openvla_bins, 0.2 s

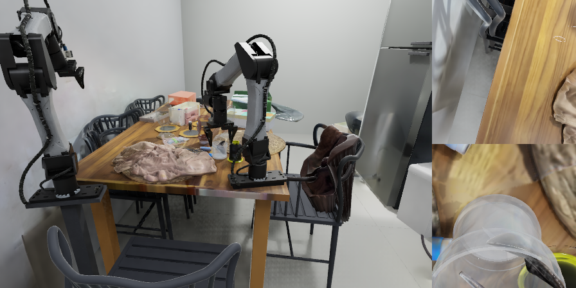R 20 -8 1041, 3 94 33, 94 -14 32, 88. L -548 -215 912, -5 65 76, 99 -7 13, 93. Camera 451, 0 -93 -37

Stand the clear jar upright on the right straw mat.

128 133 130 128 128 128 243 128 128 128 128 128 128 255
